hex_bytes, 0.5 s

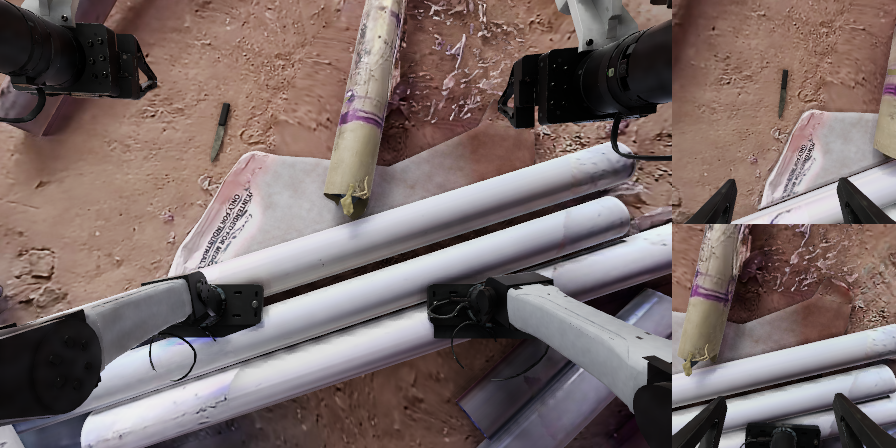R 241 350 208, -2 94 35, 100 -1 9, 81. L -271 372 249, 3 93 36, 100 -2 -5, 75. Camera 703, 0 99 17, 100 0 0

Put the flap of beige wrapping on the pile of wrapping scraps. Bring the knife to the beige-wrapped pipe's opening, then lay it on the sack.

69050D99E8096BD77D45B7957FBB537F06C7861609
